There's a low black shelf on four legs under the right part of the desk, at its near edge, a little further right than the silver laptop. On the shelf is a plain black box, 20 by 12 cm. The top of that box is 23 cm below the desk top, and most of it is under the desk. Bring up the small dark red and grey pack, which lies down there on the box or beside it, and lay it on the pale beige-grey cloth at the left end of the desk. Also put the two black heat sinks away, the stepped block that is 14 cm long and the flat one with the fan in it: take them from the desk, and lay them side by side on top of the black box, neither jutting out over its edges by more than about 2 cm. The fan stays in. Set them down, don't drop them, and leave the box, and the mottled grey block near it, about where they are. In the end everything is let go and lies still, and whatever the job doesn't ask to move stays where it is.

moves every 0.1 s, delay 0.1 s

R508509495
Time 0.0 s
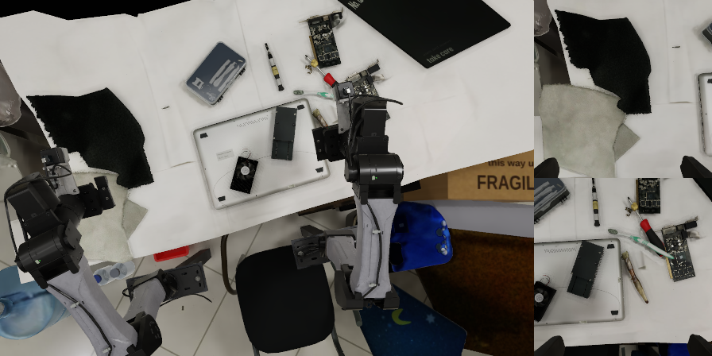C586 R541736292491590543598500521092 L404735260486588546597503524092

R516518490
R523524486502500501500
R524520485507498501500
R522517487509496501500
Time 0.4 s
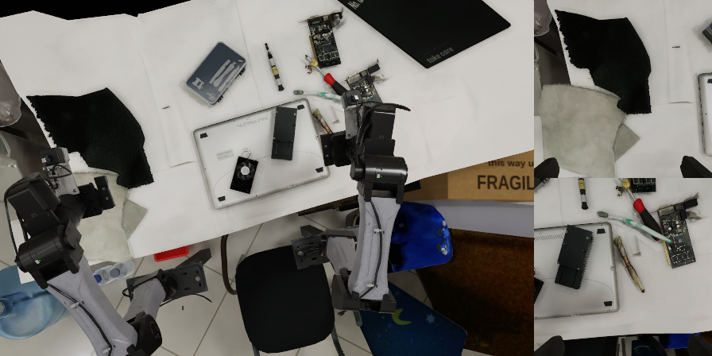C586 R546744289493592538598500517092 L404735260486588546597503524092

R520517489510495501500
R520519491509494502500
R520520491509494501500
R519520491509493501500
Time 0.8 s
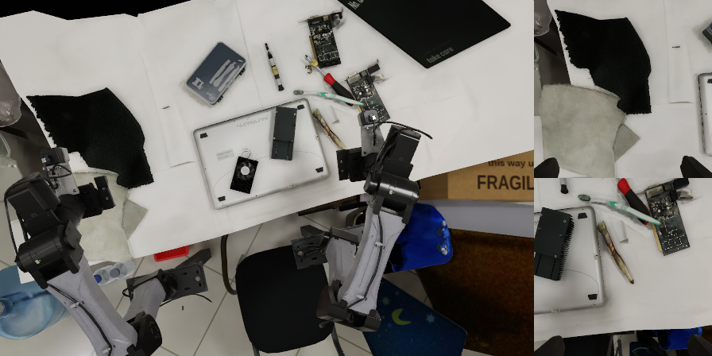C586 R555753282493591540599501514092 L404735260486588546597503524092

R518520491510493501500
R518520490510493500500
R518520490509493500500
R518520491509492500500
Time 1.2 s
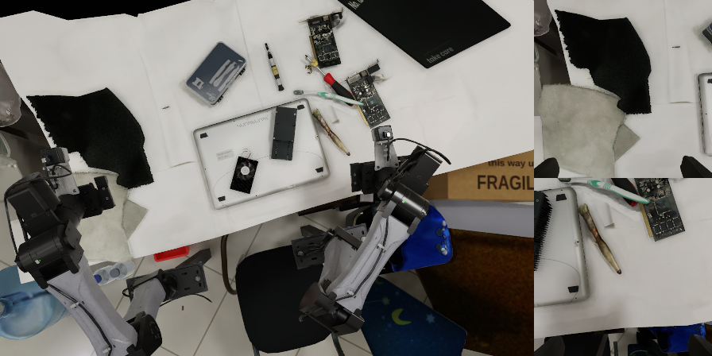C586 R564763276492590542599503513092 L404735260486588546597503524092

R518521491509492499500
R518523490509492499500
R518524490509493499500
R518525490509493500500
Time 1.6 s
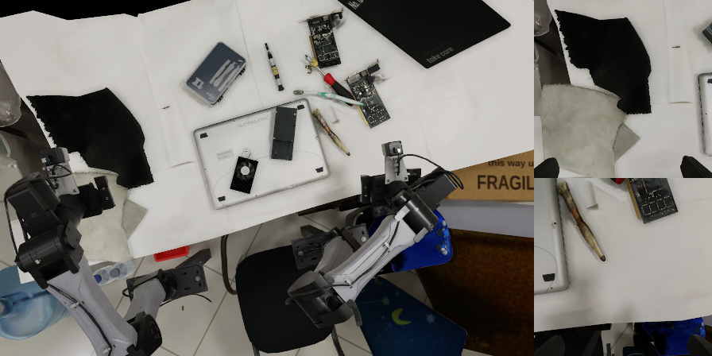C586 R573774269492589545599503513092 L404735260486588546597503524092

R518526491509493500500
R518526490509493500495
R518526490509494499495
R517527490509494499500
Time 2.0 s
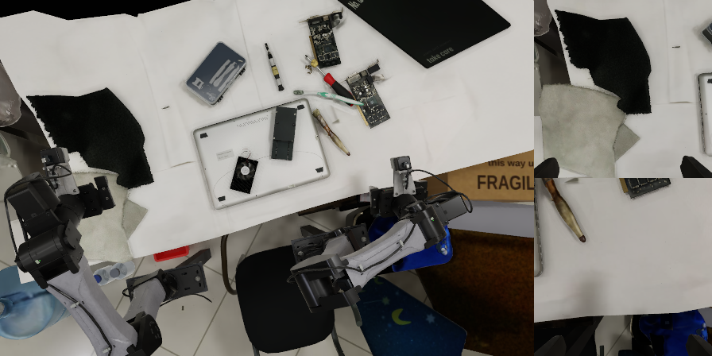C586 R580784263490588547599504513089 L404735260486588546597503524092

R516528489509494499500
R515528489509495498500
R514529489509496498500
R513530489508496498500
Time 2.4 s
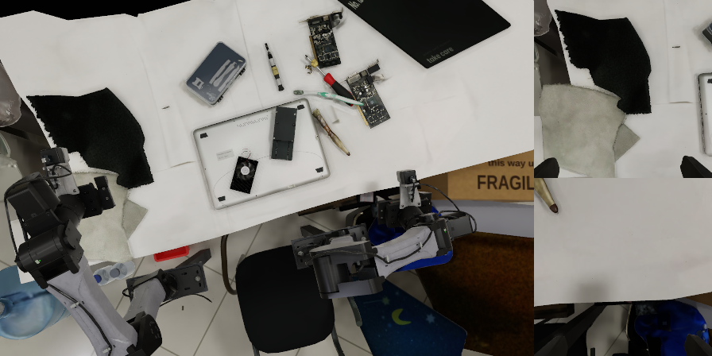C586 R586796257489586550599504514088 L404735260486588546597503524092

R512531488508497498500
R511532488508497498500
R509532489509498498500
R508533490509498498500
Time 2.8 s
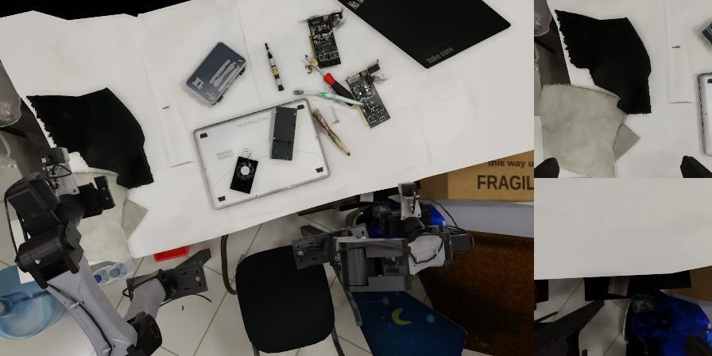C586 R589806252489585551599504514088 L404735260486588546597503524092

R507534491509499498500
R506535492508499498500
R504536493508499498500
R502537496508500498500
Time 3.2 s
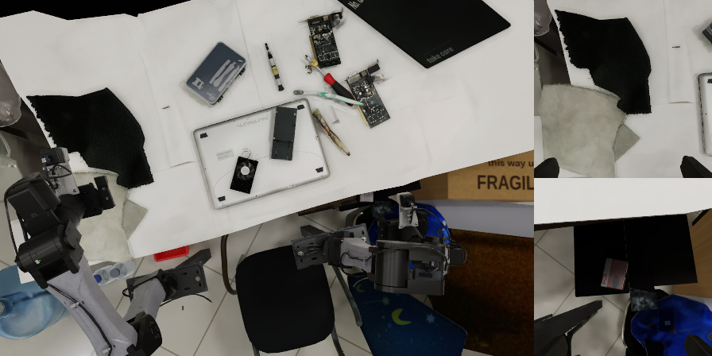C586 R592821246489583554599505513088 L404735260486588546597503524092

R500537497509500498500
R497537501509500498500
R495536503508501498500
R496523505507501498500
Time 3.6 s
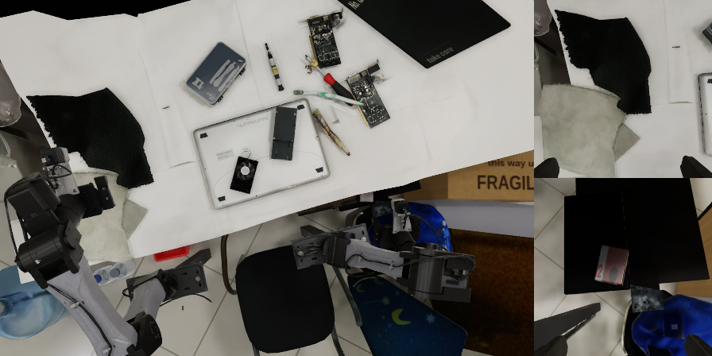C586 R592833243489582556599505513088 L404735260486588546597503524092

R495519507507501498495
R495517509508501498495
R490518510508501500500
R489513509508501501500
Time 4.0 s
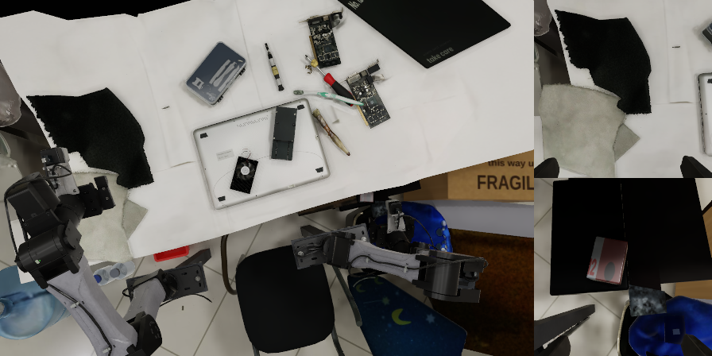C586 R591843243491581558599502513083 L404735260486588546597503524092

R492508509507502501500
R491506510507502501500
R489505511507502503500
R486504511507502504500
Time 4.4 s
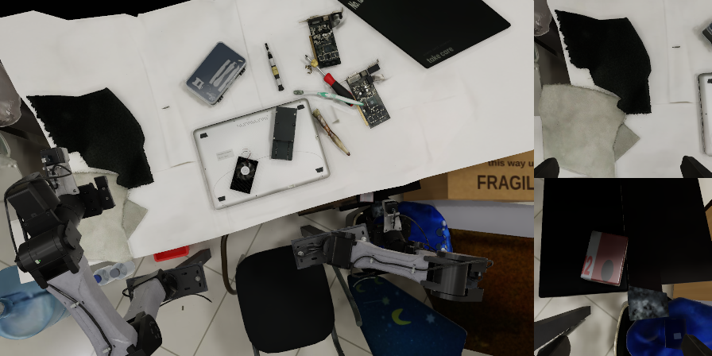C586 R591848243493581558599499513083 L404735260486588546597503524092

R487503511507501504500
R487502511507502504500
R486502512507502505500
R486500511507502505500
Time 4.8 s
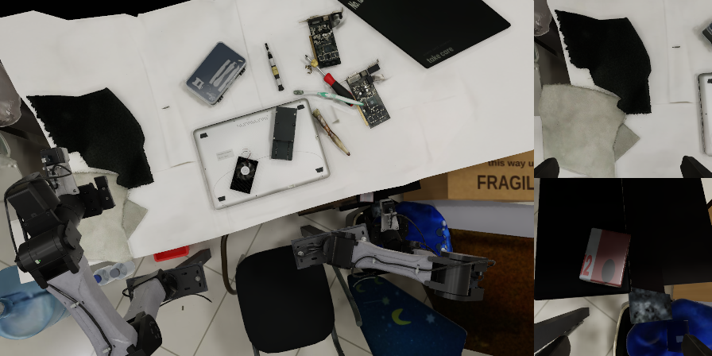C586 R590851244494581559599498513083 L404735260486588546597503524092

R487497510507502505500
R488495510507502506500
R487495510507502506500
R487495510507502506500
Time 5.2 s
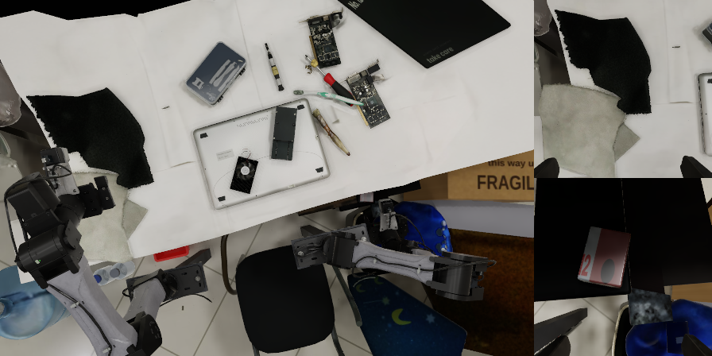C586 R590852244495580559599497513083 L404735260486588546597503524092

R487495510506502506500
R488495508505501506500
R490496506504501505500
R492497504503500504500
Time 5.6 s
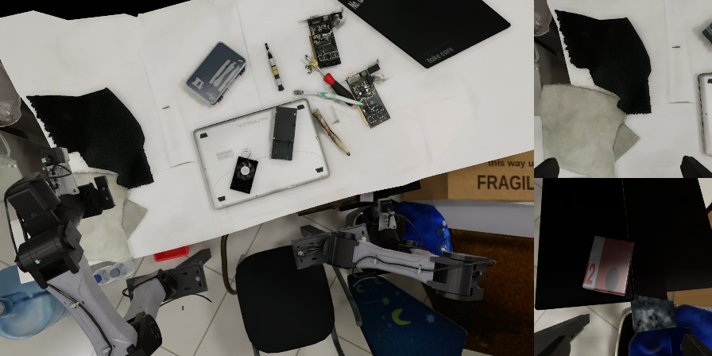C586 R589851246494578562599498512083 L404735260486588546597503524092

R493498503501500504500
R495498501500500503500
R497499500
R498499500
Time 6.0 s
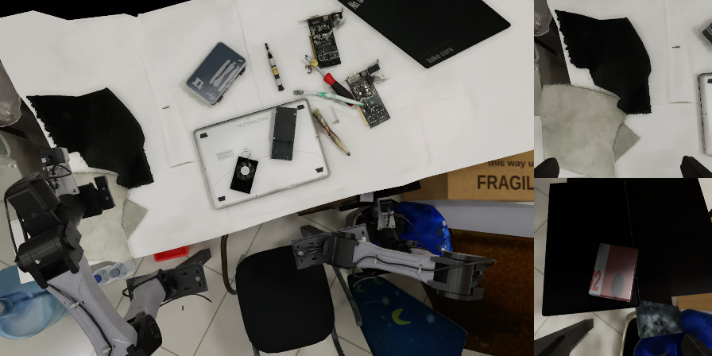C586 R587851247492577564599500511083 L404735260486588546597503524092

hold
hold
hold
R502500499
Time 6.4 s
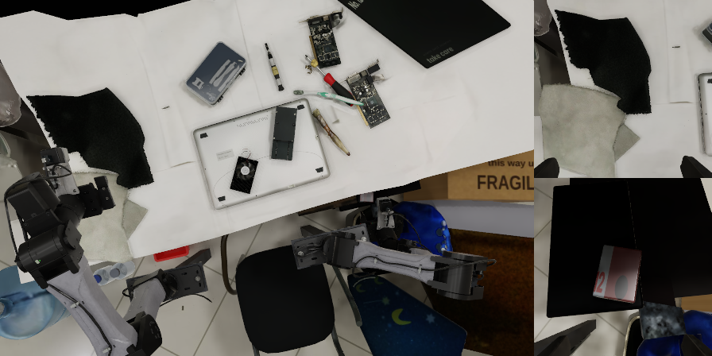C586 R586851247491576564599502511083 L404735260486588546597503524092

R502500499
R502500499
R502500499
R502500499
R502500499
R502500499
R502500499
R502500499
R502500499
R502500505504501498500
R501500512507501497500
R500505520510503497500
R500511527512504498500
R499517529512505499500
R503518528512506498500
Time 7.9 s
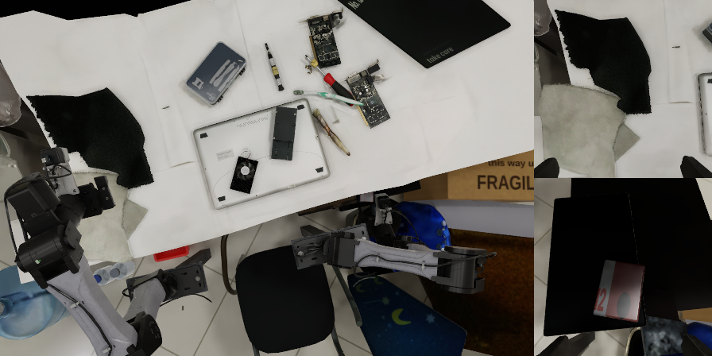C586 R584852252491572568599502511083 L404736260486588546597503524092

R508512519509506496500
R511511517508506496500
R513511516508506495500
R509512515507504497500
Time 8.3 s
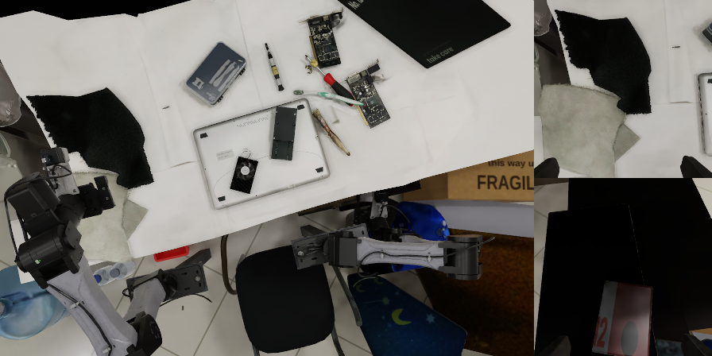C586 R583856257492569572600503508083 L404736260486588546597503524092

R508512513506503497500
R511510510505503496500
R509510509505503496500
R507509508505502496500
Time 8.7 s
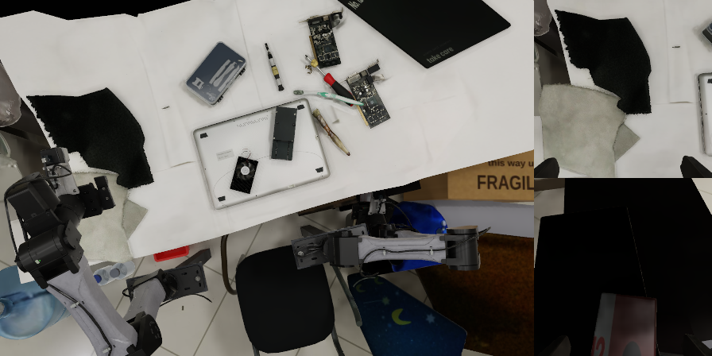C586 R583859260493567574600504506083 L404736260486588546597503524092

R505508507504501496500
R504508506504500497500
R502508506503500497500
R503507505503500497500
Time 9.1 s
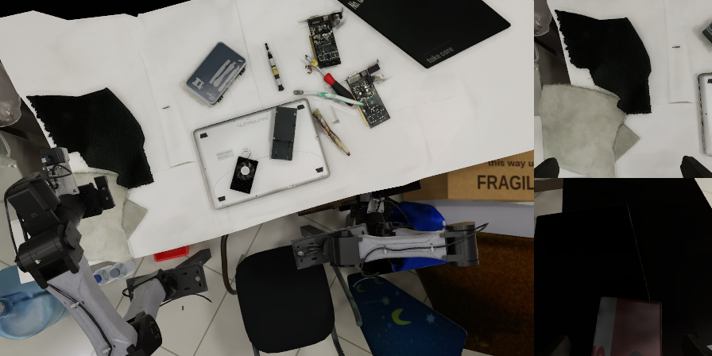C586 R582862261493567574600504505083 L404736260486588546597503524092

R503505504503500497500
R505504503503500497500
R505503503504500497500
R505503503504500497500
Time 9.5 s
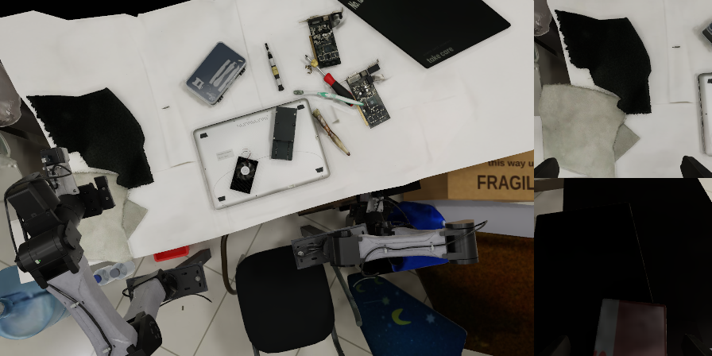C586 R582863262493567574600504506083 L404736260486588546597503524092

R503503503503500497500
R502502502503500497500
R503501502502500497500
R504500501502500498500
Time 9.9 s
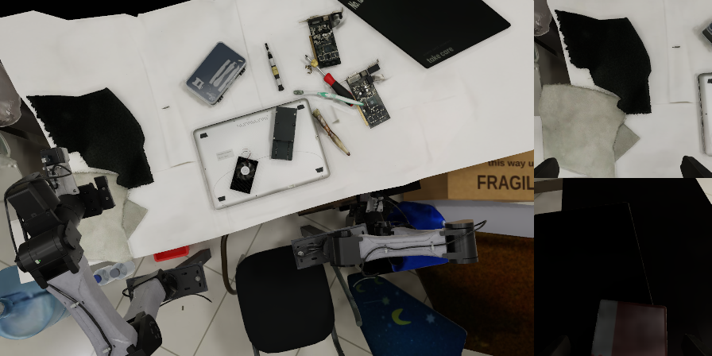C586 R582863262493566575600504506083 L404736260486588546597503524092

R503499501
hold
hold
hold
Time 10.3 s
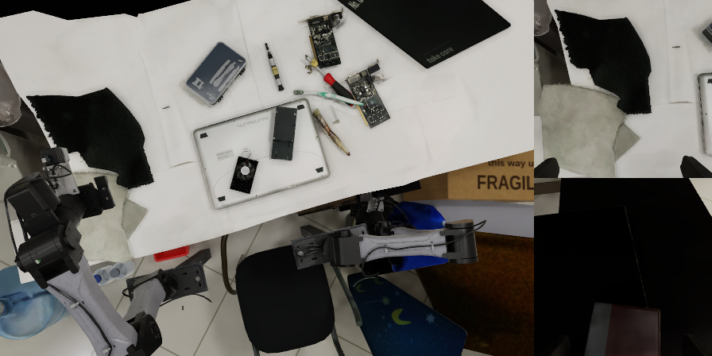C586 R583863263494564576600502506083 L404736260486588546597503524092

hold
R499500499500500500460
R499500499500500500460
R499500500500500500466
R499500500500500500485
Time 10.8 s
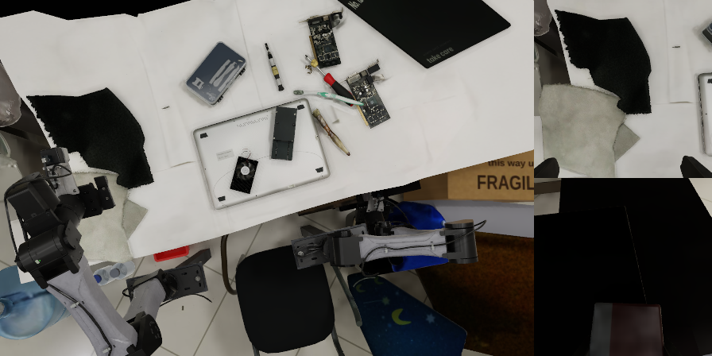C586 R583863263494564576600502506042 L404736260486588546597503524092

R499500500499500500491
R499500500500500500491
R498500500500500500491
R500492492
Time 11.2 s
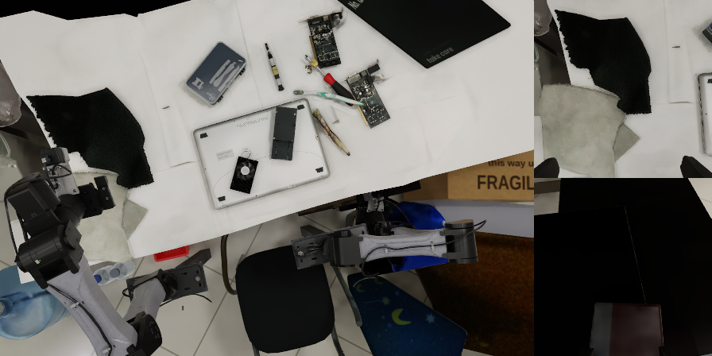C586 R583863263495564576600501506039 L404736260486588546597503524092

R502485486499501501490
R506471476
R512460470499502501490
R513452470
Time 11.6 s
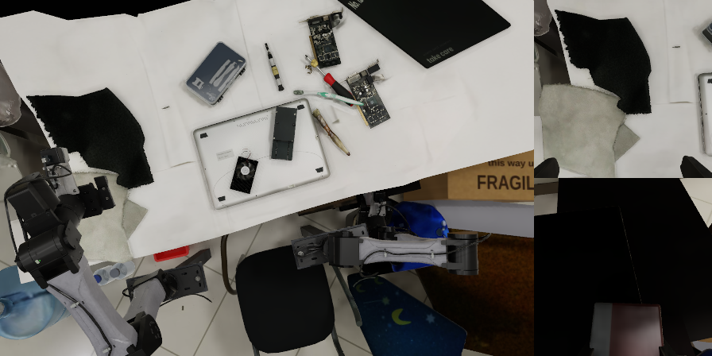C586 R586859258498564577600499503039 L404736260486588546597503524092

R504450473498499504490
R494448481498497508490
R490446486498496510490
R489443491498496511490
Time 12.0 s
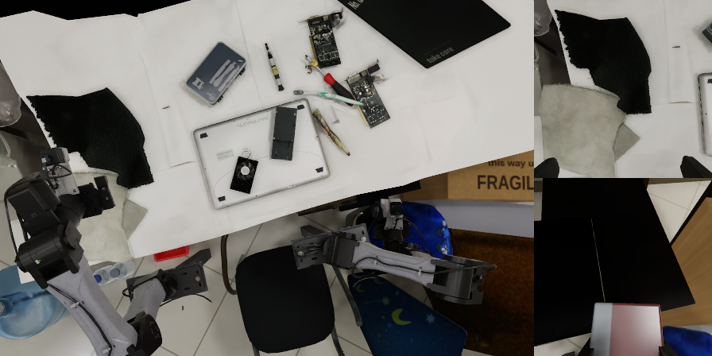C586 R595843250505564577600492500039 L404736260486588546597503524092

R489441494498496511490
R487440498498496511490
R485440500498496511490
R485440503498496511490
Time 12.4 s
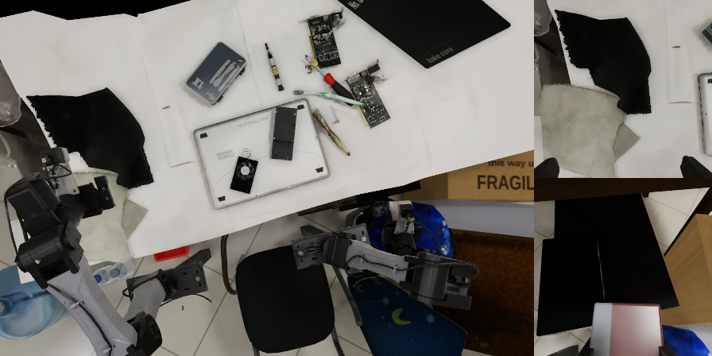C586 R597826248502565576600493503039 L404736260486588546597503524092

R486440505498495510490
R482439508497493510490
R480439511497493510490
R477440514497492510490
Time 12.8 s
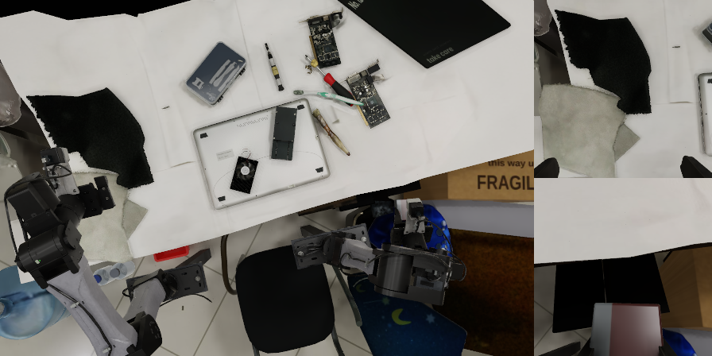C586 R597810249500565576600493506039 L404736260486588546597503524092

R475440515497492511490
R472442518496492511490
R471442519496492510490
R470447519495493509490
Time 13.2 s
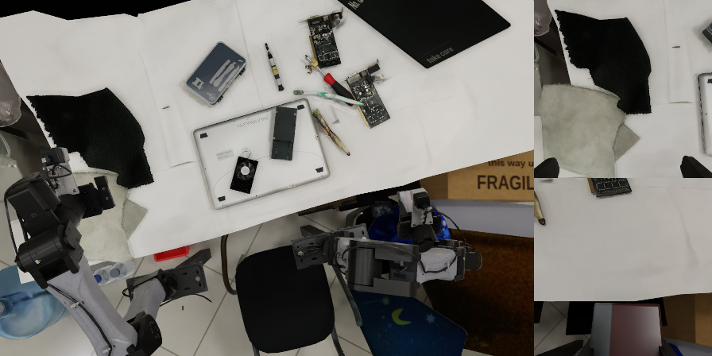C586 R593791256491566574598493518039 L404736260486588546597503524092

R472451518495494509490
R478466510495497509490
R484479502496500508490
R488489497496502507490
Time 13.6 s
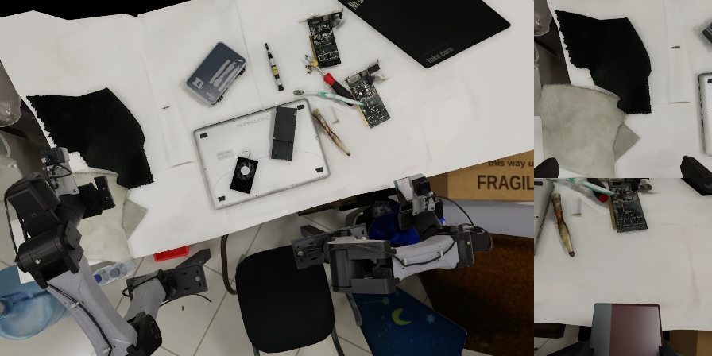C586 R588779262482567572596496527039 L404736260486588546597503524092

R491491496496501505490
R492491496497501503490
R494491496497501502490
R495492497497501501490
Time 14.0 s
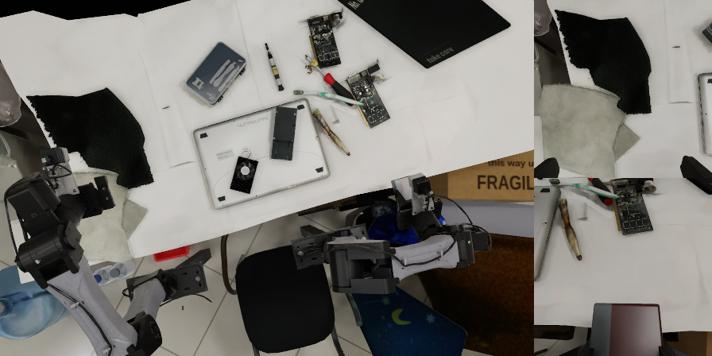C586 R587779262480567572596501526039 L404736260486588546597503524092

R497494498
R498498499
hold
hold
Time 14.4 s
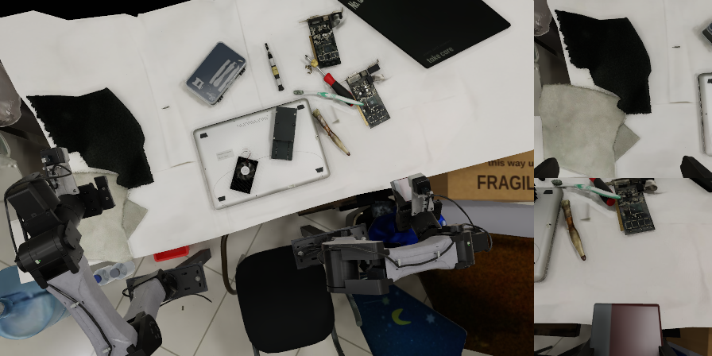C586 R586777261480568571597502525039 L404736260486588546597503524092

hold
hold
R488501509500496500490
R476502517501493500490
R468503521501491500490
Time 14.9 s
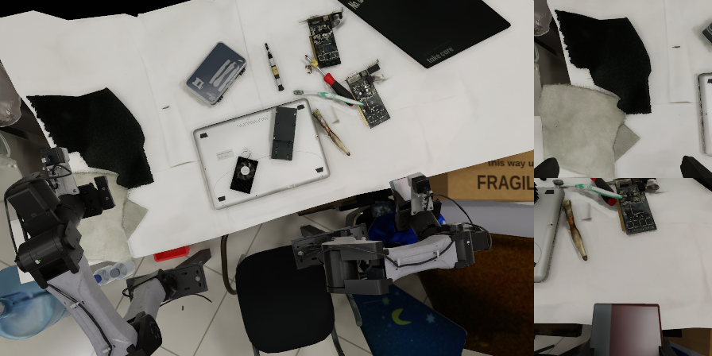C586 R585777262480568570597503525039 L404736260486588546597503524092

R464506522501491500490
R466507522502492500490
R467507524502492500490
R467506523503492500490
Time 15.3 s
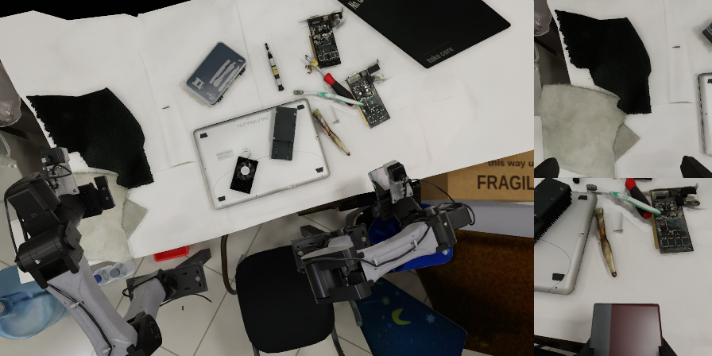C586 R570777269469569565592503540039 L404736260486588546597503524092

R467505523503492500490
R467505523503492500490
R466504521504492500490
R466505520504493500490
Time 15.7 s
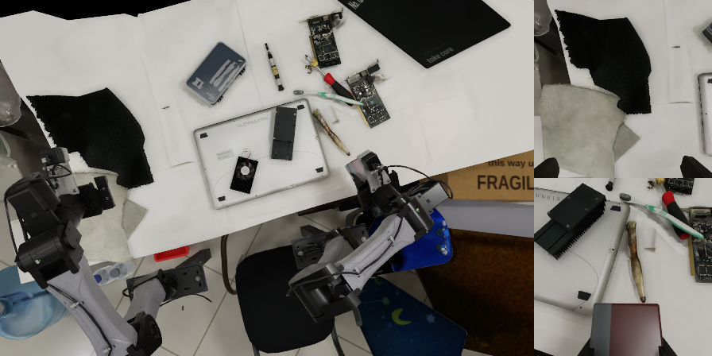C586 R556778274460569560585504552039 L404736260486588546597503524092

R466505519504493500490
R466504518503493499490
R466504517503493499490
R467504516504493499490
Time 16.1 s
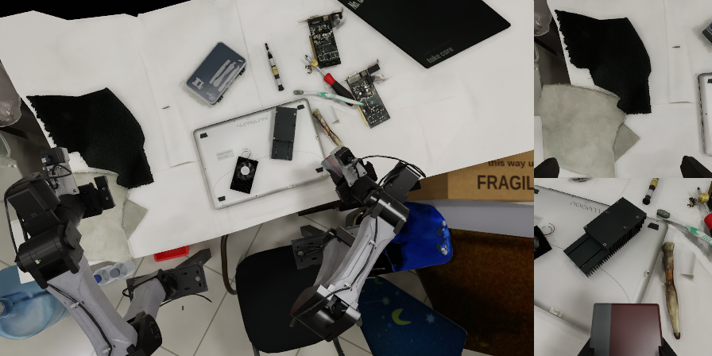C586 R541778276451569553577506563039 L404736260486588546597503524092

R466503515504493499490
R466502514505493499490
R465501514506494498490
R464501513506495499490
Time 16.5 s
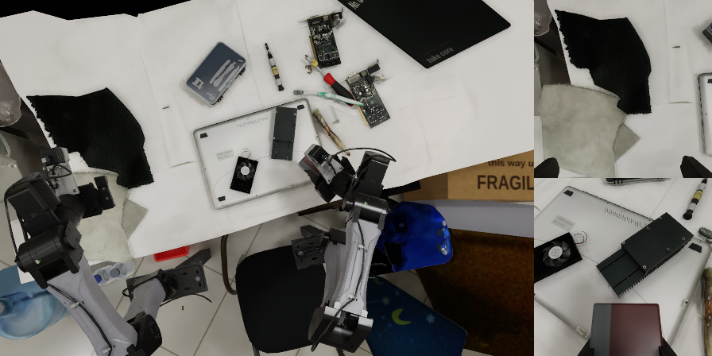C586 R529779276444569546569507572039 L404736260486588546597503524092

R464500512507495499490
R464499513507496500490
R463498513508496500490
R461497512508496501490
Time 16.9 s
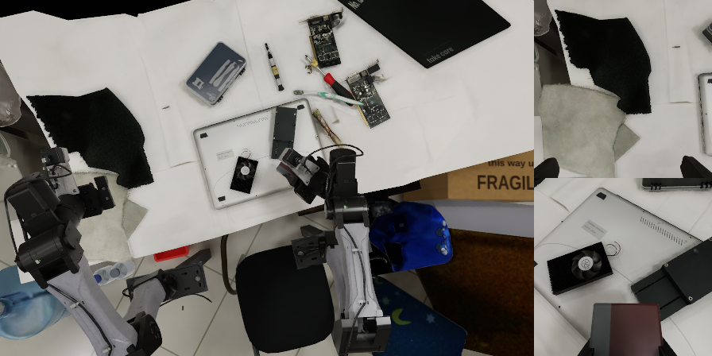C586 R513780273439570537558508581039 L404736260486588546597503524092

R460496512508497501490
R459497512508498502490
R458497512508498502490
R457497512508498503490
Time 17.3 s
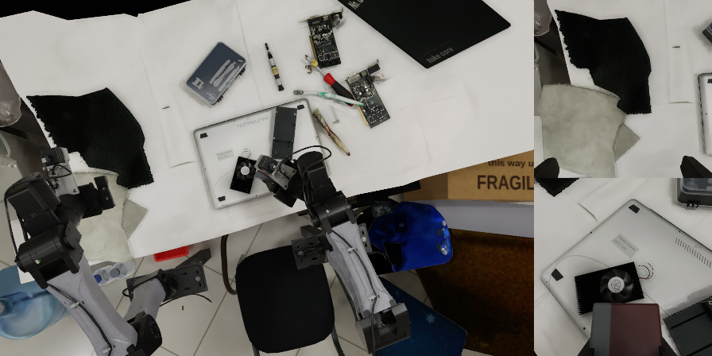C586 R500780270436571530548507587039 L404736260486588546597503524092

R456495512509499503490
R453491512510499505490
R451486513511499506490
R449483515511500507490
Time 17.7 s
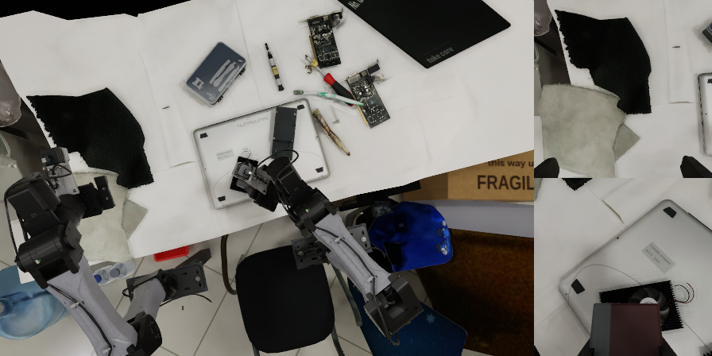C586 R488785265437574522541508591039 L404736260486588546597503524092

R446480516512500509490
R444478515512500510490
R443479513511500510490
R441479512511499510490
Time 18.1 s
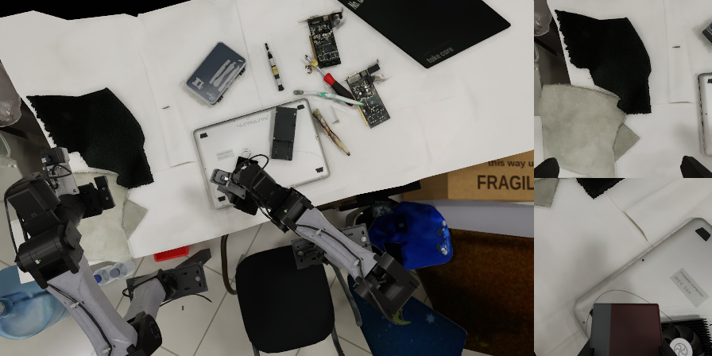C586 R477786262437575519536507593039 L404736260486588546597503524092

R440479511510499511490
R440480510510500511490
R440481509509500511490
R440481507509500511490
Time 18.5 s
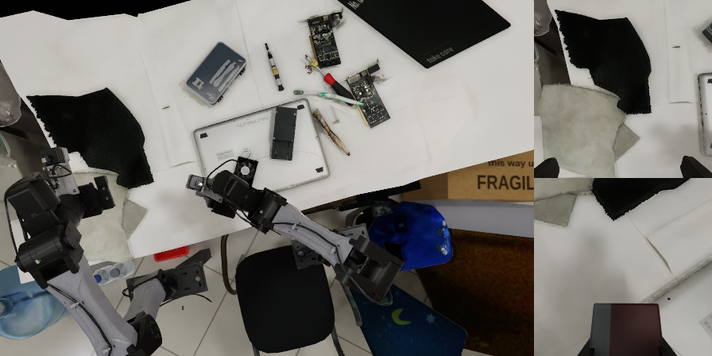C586 R461786259436575516530505595039 L404736260486588546597503524092

R440482507508500511490
R439483505508500511490
R439484504508500511490
R439485503507500511490
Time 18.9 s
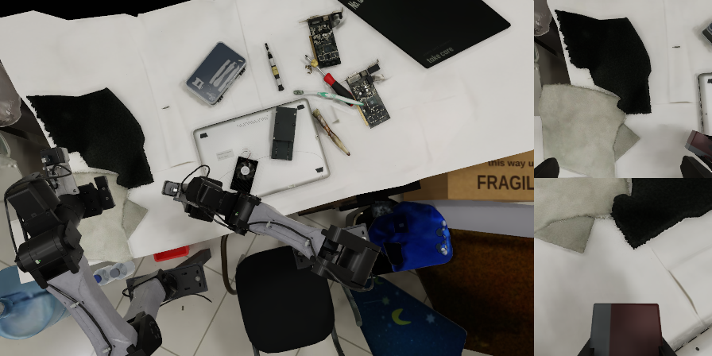C586 R447786256435574514526504597039 L404736260486588546597503524092

R439486502507500511490
R439486502506500511490
R439488501506500511490
R439489500506500511490
